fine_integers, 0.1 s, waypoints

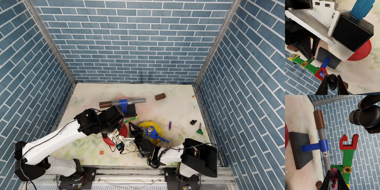R 228 0 189, 86 50 0, 9 -14 99, 10. L 184 69 241, 34 -20 -92, -45 82 -35, 15. Camera -108 -59 899, 63 -1 -78, 0 -100 2
22806,-18,18949,10686,15478,16964,992,18364,6928,24105,-7590,27269,-4221,1471

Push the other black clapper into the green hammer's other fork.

22858,32,18929,10655,15472,16952,0,18745,6912,23620,-7897,27120,-3880,0
